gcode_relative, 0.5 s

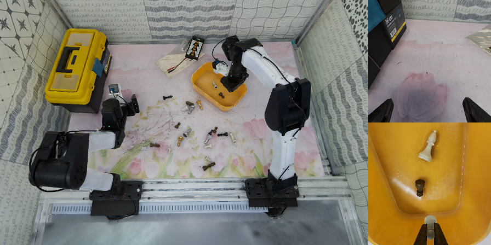R 411 -174 80, -2 -2 -100, 65 -76 0, 7. L 378 293 76, 89 7 -44, 8 -100 0, 84. Camera -36 24 838, 36 1 -93, -1 -100 -2

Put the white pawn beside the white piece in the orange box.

T1 G91 G1 X0.4 Y0.2 Z-22.2 A0.1 B0.3 C0.2 S0.0
